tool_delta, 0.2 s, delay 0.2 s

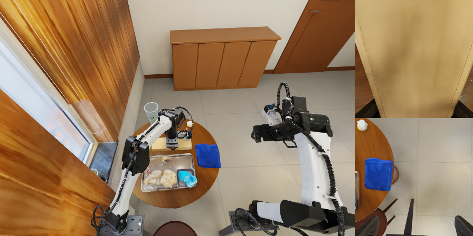R 365 560 384, -4 89 46, 100 1 6, 94. L -48 792 496, 2 100 2, 4 2 -100, 77. Camera 871, -2 75 66, 100 3 0

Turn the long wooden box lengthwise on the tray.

R500500500500500500501 L524554500497498496490
